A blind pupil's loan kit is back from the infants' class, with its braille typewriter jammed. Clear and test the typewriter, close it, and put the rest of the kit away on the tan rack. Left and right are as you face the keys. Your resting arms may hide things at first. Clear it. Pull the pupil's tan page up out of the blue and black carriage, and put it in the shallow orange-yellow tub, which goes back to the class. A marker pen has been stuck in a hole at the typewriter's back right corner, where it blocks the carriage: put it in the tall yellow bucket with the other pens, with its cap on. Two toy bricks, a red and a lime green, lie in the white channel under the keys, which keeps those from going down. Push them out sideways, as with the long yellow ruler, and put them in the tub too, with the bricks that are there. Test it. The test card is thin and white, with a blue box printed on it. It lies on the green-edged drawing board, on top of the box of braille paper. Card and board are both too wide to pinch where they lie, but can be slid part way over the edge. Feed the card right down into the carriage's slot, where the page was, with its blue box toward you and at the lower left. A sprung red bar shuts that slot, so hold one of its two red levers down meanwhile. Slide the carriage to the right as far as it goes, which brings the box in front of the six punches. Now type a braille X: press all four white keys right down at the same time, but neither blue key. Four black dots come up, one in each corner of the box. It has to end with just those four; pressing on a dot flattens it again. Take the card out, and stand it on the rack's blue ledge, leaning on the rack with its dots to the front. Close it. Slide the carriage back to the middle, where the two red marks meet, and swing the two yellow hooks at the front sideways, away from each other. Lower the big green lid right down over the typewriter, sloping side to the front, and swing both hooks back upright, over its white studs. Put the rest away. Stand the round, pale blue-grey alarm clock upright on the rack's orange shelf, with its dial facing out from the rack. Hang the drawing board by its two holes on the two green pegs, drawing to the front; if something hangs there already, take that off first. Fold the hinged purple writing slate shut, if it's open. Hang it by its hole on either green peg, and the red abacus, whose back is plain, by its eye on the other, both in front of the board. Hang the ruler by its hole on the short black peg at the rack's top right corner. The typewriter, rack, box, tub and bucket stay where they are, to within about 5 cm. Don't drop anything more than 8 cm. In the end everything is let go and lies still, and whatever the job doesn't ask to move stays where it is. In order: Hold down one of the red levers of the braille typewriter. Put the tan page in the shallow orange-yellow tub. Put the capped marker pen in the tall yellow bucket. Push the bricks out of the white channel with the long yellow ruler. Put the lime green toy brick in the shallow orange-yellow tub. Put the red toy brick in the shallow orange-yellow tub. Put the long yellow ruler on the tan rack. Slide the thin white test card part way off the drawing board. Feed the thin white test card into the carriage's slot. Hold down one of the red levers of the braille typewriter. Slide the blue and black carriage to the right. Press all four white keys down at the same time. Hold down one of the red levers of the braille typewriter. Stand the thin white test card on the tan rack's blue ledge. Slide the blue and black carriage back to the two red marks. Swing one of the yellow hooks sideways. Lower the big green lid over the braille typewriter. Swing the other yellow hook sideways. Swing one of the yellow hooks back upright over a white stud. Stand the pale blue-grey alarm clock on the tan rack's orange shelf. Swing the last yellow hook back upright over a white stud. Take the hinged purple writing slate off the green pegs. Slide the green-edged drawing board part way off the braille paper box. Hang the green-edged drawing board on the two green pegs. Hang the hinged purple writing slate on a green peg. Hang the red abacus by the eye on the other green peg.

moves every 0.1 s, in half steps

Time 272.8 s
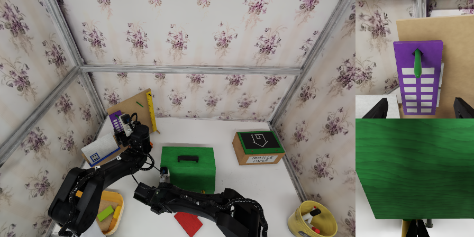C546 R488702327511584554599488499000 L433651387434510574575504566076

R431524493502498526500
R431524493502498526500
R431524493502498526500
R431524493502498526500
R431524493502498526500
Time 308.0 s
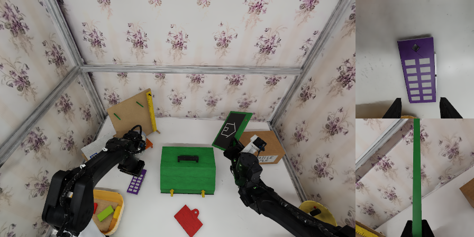C546 R558649364505508600579560491008 L449694347500600508593503463044

R353386497530422442492 L504368500538586523500
R355392493536422441492 L500362504538596527500
R357400487544422445492 L500366502538604531500
R356406485548424446492 L504370500537610533500
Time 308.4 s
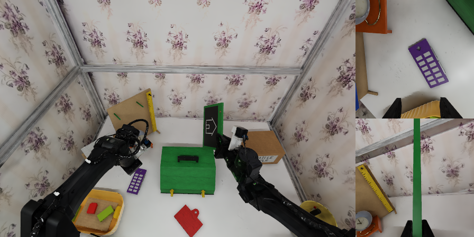C546 R540642363471505596592530526008 L450673346499596529567522429044

R358424484554424448492 L512372497537614533500
R358434482558424450492 L520370497538618531500
R364440478565424455492 L526370496540612525500
R366436476571424461492 L532370494540608521500
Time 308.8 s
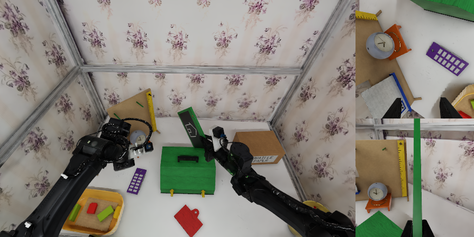C546 R524645363444507583583501556008 L451655345505590544525542413044

R366432474578422466492 L524368498539592515500
R368434474580422470492 L514366503541576513500
R372440475580422476492 L509374519539550507500
R378450477581422480492 L514382531534532503500
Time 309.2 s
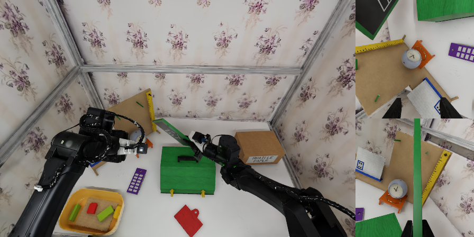C546 R504647363417506555550464579008 L453632345519579559488561422044

R388458482573428489492 L529416538524522500500
R399464487566434493492 L539450543514518499500
R421462488554448500492 L535484534504514498500
R439456488542460505492 L528492524504510498500
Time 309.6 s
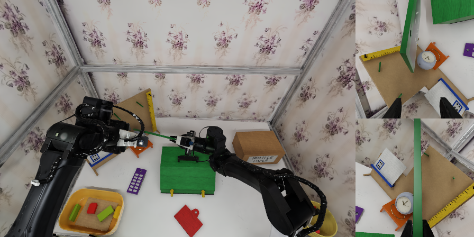C546 R492649364405504532525443578008 L455624349521576562483565426044

R463454485531474508492 L519488517506508496500
R477454488521482508492 L517484513508508495500
R485458489515488509492 L515484515508506495500
R487460493511490509492 L515484515508506495500
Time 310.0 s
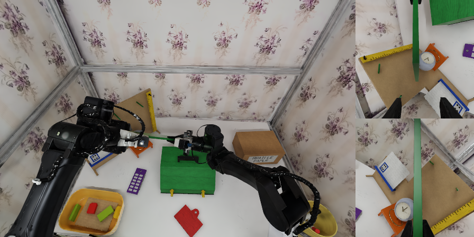C546 R489648363403502525517435574008 L456625349522576561482565426044

R488462495509492511492 L515484515508506495500
R488462495507492512492 L513486515506504498500
R490466497505494510492 L509492513506502498500
R492476497503494508492 L505496508
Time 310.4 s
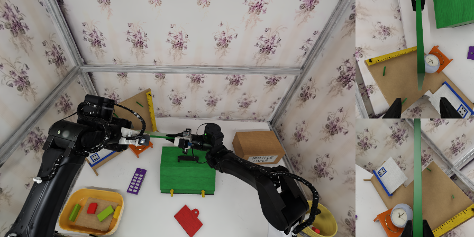C546 R487644363402498522517433572008 L457623351525574563482567428044

R496488498
hold
R500504502 L498504498
R500504502 L498506496
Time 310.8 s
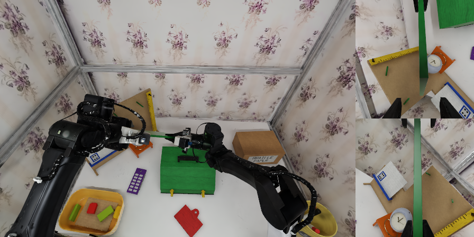C546 R487643362402496520517433572008 L458623351525573564482568429044

R500504502 L498504496
R500504502 L498504496
R500504502 L498498496
L498498496
L498498498
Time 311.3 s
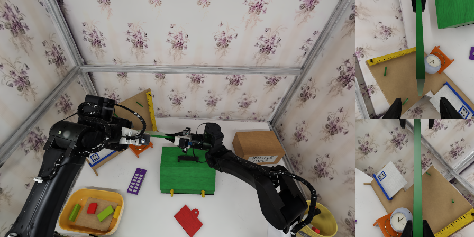C546 R487643362402496520517433572008 L457623351525573563482568429044

hold
hold
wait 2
L503512510
L507522520
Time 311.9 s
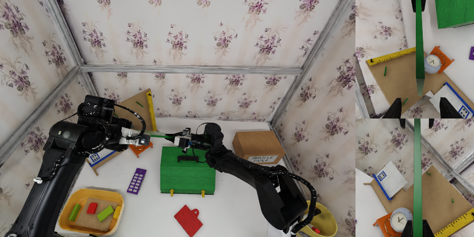C546 R487643362402496520517433572008 L458624351525574563482567428044

L512532529
L517532537
L517528539
L515524539
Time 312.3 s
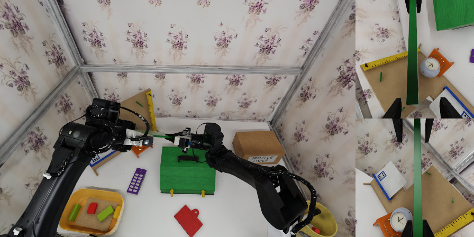C546 R487643363402496520517433572008 L459629354525574562481567428044

L508518531
L506512524
L503508518
L501506516
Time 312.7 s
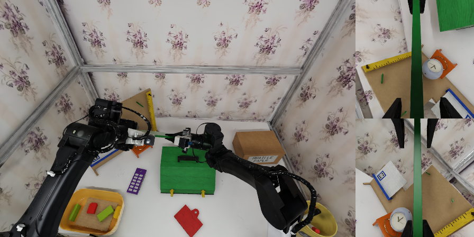C546 R487643363402496520518433572008 L460630356526573563481568429044

L501508514
L501510512
L501508510
L500504506
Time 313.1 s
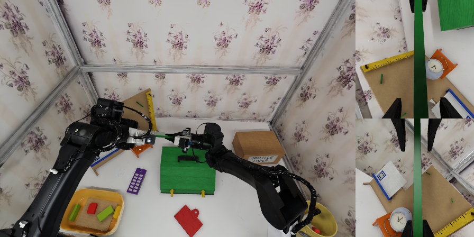C546 R487643363402496520518433572008 L460631357525573563482568429044

hold
hold
hold
hold
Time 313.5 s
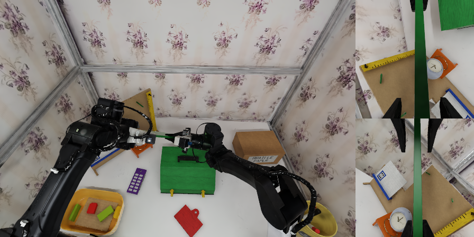C546 R487643363402496520518433572008 L460631358524573563482568429044

L500500500500498500460
L500500500500498500460
L500500500500500500477
L500500500500500500493
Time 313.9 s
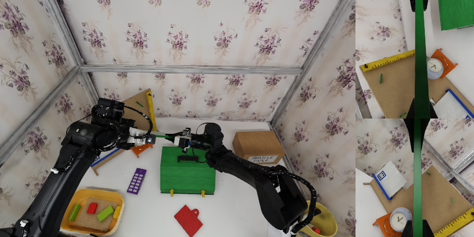C546 R487643363402496520517433572008 L460631358524573563482568429008

L500500500500500500493
L500500500500500500493
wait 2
R500500500500500500530
R500500500500500500530
R500500500498500500523
hold
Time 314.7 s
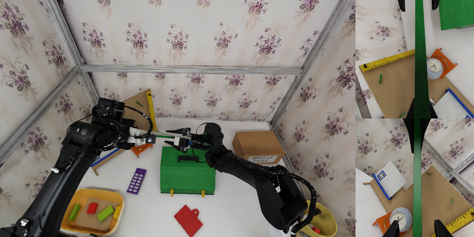C546 R487643363402496520517433572037 L460631358524574563482567428008

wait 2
R526502496
R549504490
R579504480496502498500
R602486472496504500500
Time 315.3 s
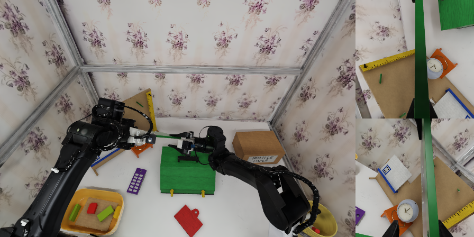C546 R490649362402500522517436575037 L460631358524574563482567428008

R617464455484520503500
R618462439468532502500
R617478429452544502500 L490506507495492486493
R618494439440554498500 L483516511488484471493
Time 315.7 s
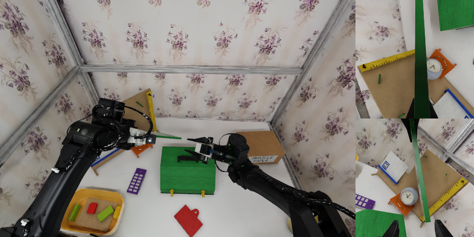C546 R510644351407504537530446579037 L460632358524574562484566427008

R623516451430562497500 L477526520478474445493
R625538457423566496500 L474526528473466428493
R625554453419568494500 L480518534470462414493
R627564448415570494500 L489512535469464406493
